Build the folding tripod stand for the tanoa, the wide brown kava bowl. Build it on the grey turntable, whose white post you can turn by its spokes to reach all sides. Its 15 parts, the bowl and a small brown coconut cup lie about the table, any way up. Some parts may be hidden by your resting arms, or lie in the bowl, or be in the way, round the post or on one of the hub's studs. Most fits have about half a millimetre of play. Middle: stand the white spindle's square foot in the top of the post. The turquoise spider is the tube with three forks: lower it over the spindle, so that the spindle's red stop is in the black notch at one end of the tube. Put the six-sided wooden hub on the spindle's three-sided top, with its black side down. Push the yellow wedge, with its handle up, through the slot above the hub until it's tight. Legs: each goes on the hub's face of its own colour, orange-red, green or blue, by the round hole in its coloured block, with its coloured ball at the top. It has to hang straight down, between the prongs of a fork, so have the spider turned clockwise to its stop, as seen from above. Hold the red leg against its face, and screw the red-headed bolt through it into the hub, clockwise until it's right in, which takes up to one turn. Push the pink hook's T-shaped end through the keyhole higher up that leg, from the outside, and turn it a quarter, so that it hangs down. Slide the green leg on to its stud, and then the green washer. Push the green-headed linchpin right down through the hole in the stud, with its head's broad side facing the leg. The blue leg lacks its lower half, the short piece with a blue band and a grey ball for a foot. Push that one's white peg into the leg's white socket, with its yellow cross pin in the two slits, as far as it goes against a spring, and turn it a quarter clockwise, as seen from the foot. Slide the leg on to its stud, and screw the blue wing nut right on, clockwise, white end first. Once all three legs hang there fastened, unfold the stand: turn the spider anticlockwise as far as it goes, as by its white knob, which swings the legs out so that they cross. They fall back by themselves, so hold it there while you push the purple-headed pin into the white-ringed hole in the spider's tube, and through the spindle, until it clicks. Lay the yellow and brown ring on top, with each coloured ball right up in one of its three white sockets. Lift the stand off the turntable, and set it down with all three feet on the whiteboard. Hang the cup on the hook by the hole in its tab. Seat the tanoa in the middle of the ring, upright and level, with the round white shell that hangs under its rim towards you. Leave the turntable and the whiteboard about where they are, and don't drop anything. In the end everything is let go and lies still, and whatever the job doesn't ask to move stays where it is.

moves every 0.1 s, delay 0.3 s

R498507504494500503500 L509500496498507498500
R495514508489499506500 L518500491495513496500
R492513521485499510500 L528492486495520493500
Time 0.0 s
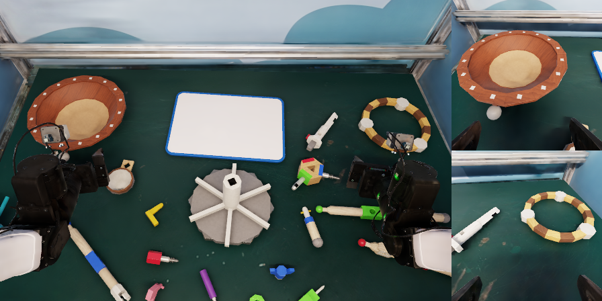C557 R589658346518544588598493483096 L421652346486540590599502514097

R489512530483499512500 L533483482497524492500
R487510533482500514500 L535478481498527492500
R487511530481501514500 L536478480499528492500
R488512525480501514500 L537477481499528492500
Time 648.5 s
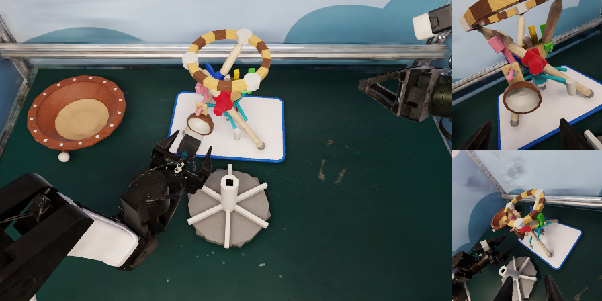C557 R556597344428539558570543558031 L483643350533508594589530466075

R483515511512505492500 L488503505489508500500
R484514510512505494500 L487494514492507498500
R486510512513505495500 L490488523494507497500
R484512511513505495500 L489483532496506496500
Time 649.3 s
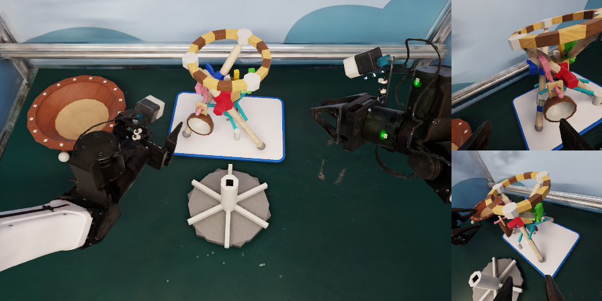C557 R542615347435541564575523562031 L469629358539511591588524459075

R478522515512505497500 L499513534494503498500
R484517513510505498500 L501512525495503498500
R483516513511506499500 L502511515496503499500
R482514515513506500500 L502510507496502499500
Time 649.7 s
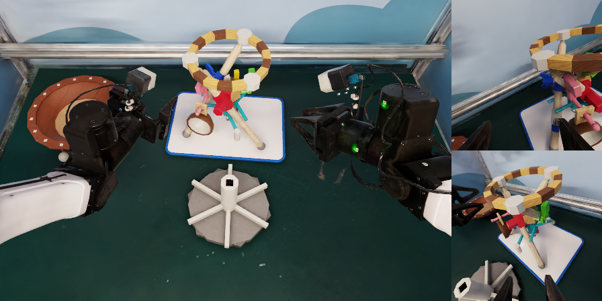C557 R535622347437539567576515563031 L467626370540510591589521459075

R484509512511505500500 L501509506497502499500
R483515511510505500500 L501509506497501499500
R482514512511505501500 L501509506497501499500
R485510511510504501500 L500508505497501499500
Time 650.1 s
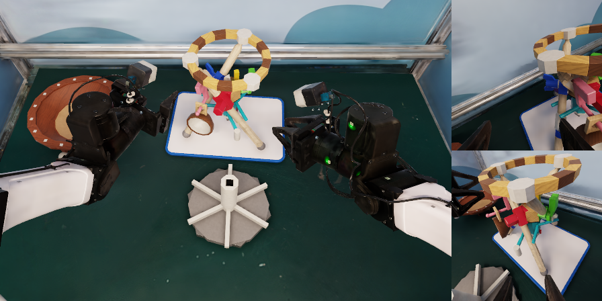C557 R528632349439537570577508563031 L467626373541510590588520457075

R485517509507504501500 L499505503
R487513509507504501500 L499502502
R487511507506503501500
R488514506504503500500
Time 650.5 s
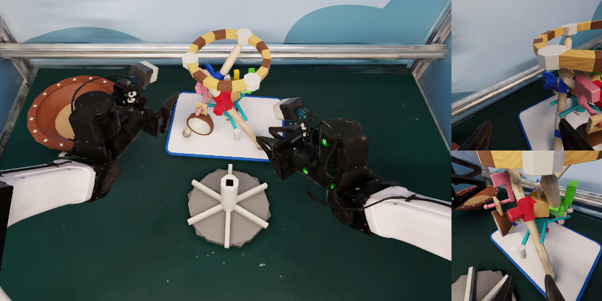C557 R522639350440534572578504563031 L467629374542512590588519456075

R490511506504503501500
R491510507504503501500
R492508506504503501500
R494502506504503501500
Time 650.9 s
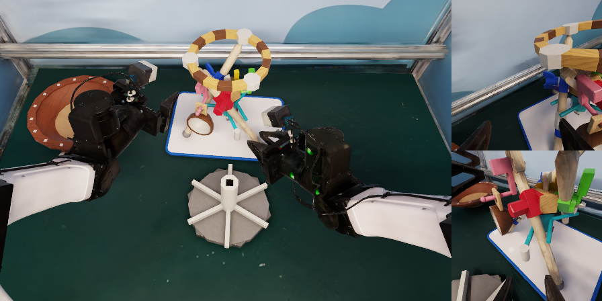C557 R518645351440533573578502563031 L467629375543513590588518456075

R494499507504502501500
R494498508503502501500
R493499510503502501500
R492499510503502501500
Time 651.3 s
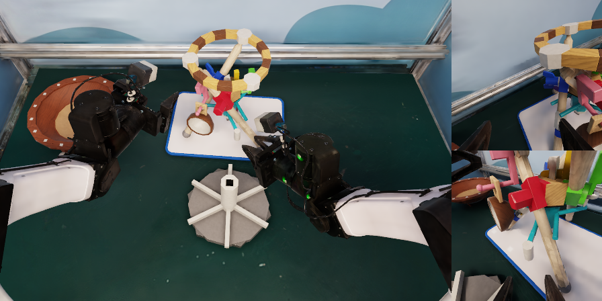C557 R515650352441534573578501562031 L467629375543513590588518456075

R492499510503501502500
R494497509503501502500
R495495507503502502500
R496493506503502502500
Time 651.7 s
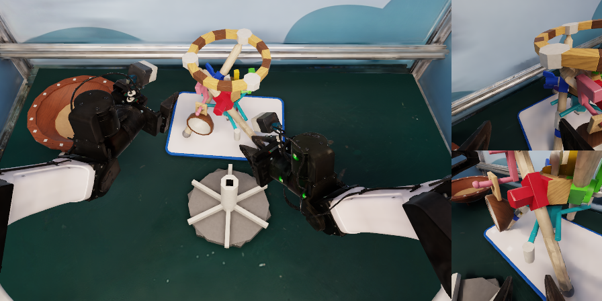C557 R514651353441534573578501562031 L467629375543513590588518456075

R496493505503502502500
R497493506503502502500
R497493505503502502500
R497494505503501502500
R498497503
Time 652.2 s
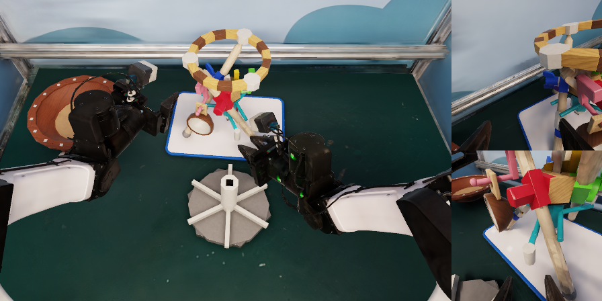C557 R513652354441534573578501562031 L467629375543513590588518456075

hold
hold
hold
hold
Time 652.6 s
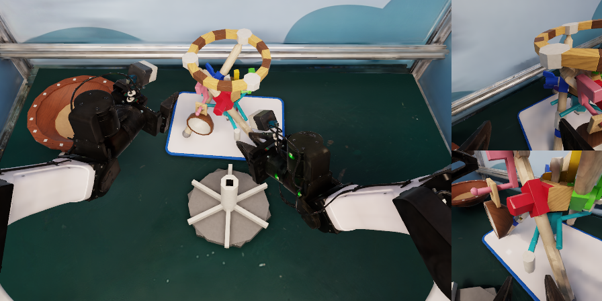C557 R513651355441531575579500562031 L467629375543513590588518456075

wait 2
R497503505499500499500
R494505509
R493506510
R493508507
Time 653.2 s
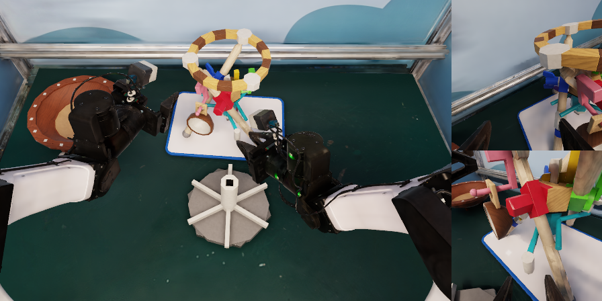C557 R513650355442531575579500561031 L467629375543513590588518456075

R495509505
R495508505
R497508505
R497508505497501499500
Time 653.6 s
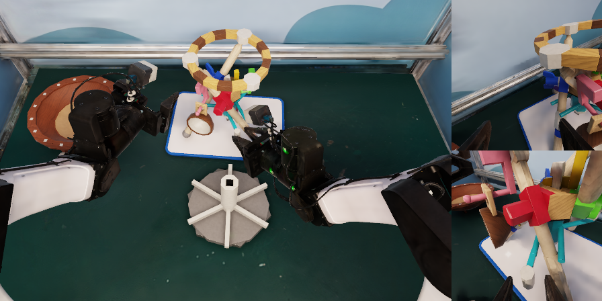C557 R510650359441530575579500562031 L467629375543513590588518456075

R497509504497501499500
R498510503497501499500
R499509501497501498500
R501508500497501498500
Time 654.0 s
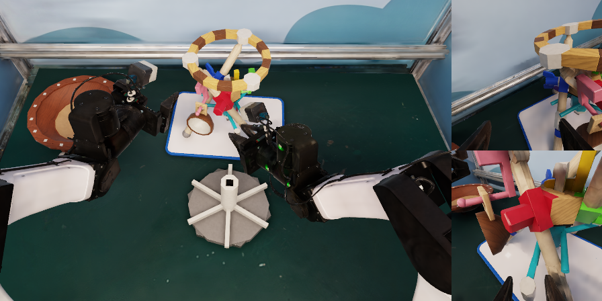C557 R508651361441529576579500561031 L467629375543513590588518456075

R501506499497500498500
R501506499
R502507498497500499500
R502507498
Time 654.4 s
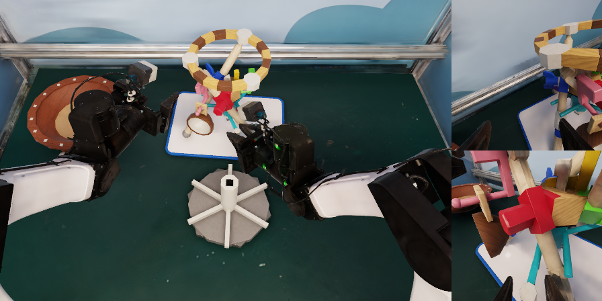C557 R507651362442529576579500561031 L467629375543513590588518456075

R502506498
R502505498
R501504499
R501503499
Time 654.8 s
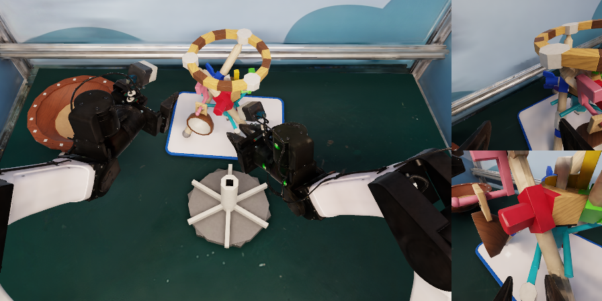C557 R507652362442530576579500561031 L467629375543513590588518456075

R501502500
hold
hold
hold
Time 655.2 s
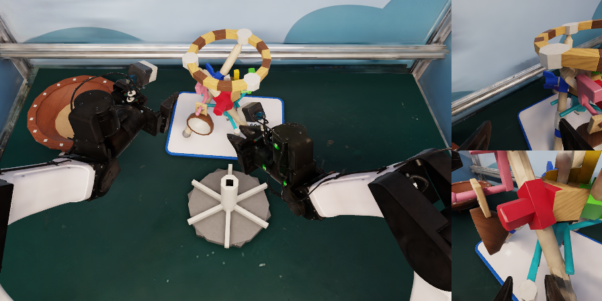C557 R507653362442532575579501561031 L467629375543513590588518456075

hold
R501501500500500499468
R501501500500500499468
R501501499500500499486
R500501499500500500486
R500501499500500500485
hold
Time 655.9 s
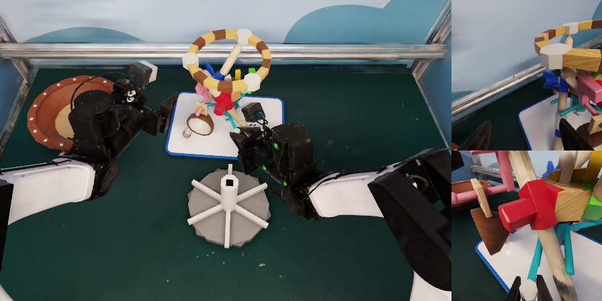C557 R507653362442532575579500561015 L467629375543513590588518456075

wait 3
R501501497500498500490
R502500495500497500490
R503500493500496500490
R502500491500494500490
R503500490499494500490
R503499489499494500490
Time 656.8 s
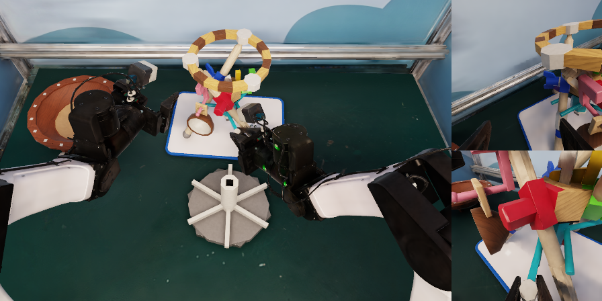C557 R508653361442531575579500561015 L467629375543513590588518456075

R503499488498494500490
R503499488498494499490
R504499489498494499490
R504500489498494499490
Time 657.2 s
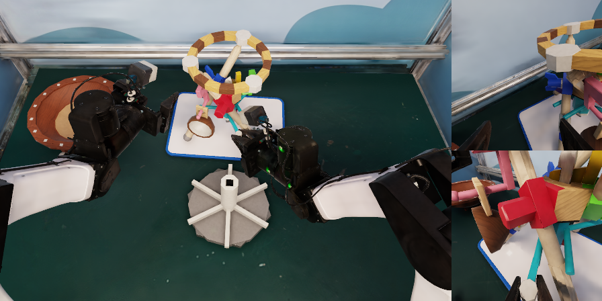C557 R508653360439530573577499564015 L467629375543513590588518456075

R503499490498495499490
R502499492498496499490
R501499493498497499490
R500499494498498499490
